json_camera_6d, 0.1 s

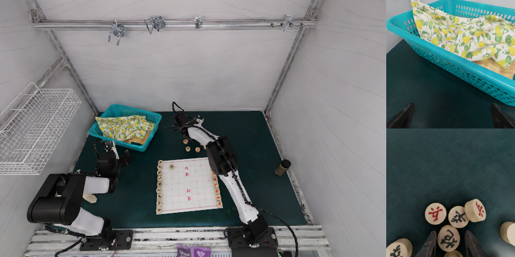R 25 35 1084, 31 8 95, 88 36 -32, 35. L -391 130 926, -23 -40 89, 97 -20 16, 93. Camera 872, 0 -64 -77
{"right": {"position": [0.025, 0.035, 1.084], "rotation": [0.368, -0.929, -0.047, 0.876, 0.364, -0.316], "gripper": 0.035}, "left": {"position": [-0.391, 0.130, 0.926], "rotation": [-0.115, -0.894, -0.433, 0.966, -0.201, 0.160], "gripper": 0.093}}

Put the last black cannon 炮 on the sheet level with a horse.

{"right": {"position": [0.024, 0.033, 1.082], "rotation": [0.374, -0.926, -0.044, 0.876, 0.369, -0.310], "gripper": 0.020}, "left": {"position": [-0.391, 0.130, 0.926], "rotation": [-0.113, -0.894, -0.433, 0.967, -0.200, 0.160], "gripper": 0.093}}
